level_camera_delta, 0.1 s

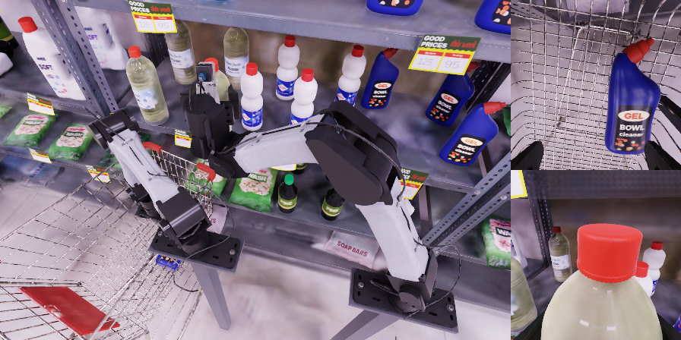R -99 443 588, 1 -1 100, 100 -1 -1, 79. L -344 978 533, -3 100 8, 94 5 -33, 91. Camera 672, 0 79 62, 100 0 0

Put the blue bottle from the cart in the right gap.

R500500500500500500460 L519506477493501495501
